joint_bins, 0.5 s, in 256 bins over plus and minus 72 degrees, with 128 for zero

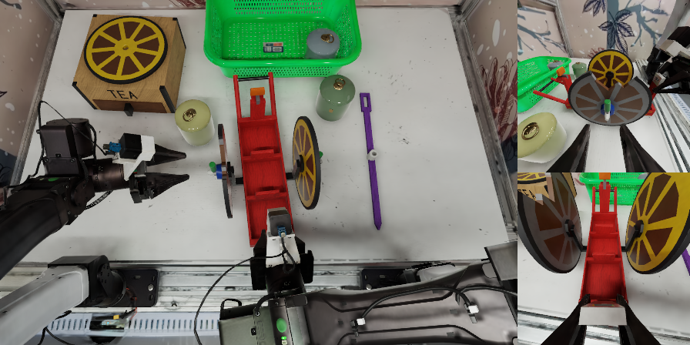R joints 100 94 54 -53 52 96, 89 -28 107, 78 11 -62, 12 -99 -3, 32. L joints 1 66 20 -3 73 48, 212 147 146, 20 -95 -24, -98 -20 1, 37. Camera -1 0 700, 34 0 -94, 0 -100 0

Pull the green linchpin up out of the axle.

128 128 128 128 128 128 0 128 127 128 128 127 127 107
